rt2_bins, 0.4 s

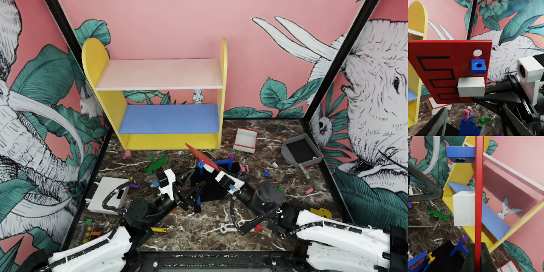R 233 -18 281, 75 66 -3, 58 -63 52, 5. L 197 61 298, 57 -77 29, -82 -53 20, 61. Camera -112 36 878, 64 0 -77, -1 -100 0

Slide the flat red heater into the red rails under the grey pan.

0 128 128 128 128 128 128 255 132 124 129 129 129 129 91
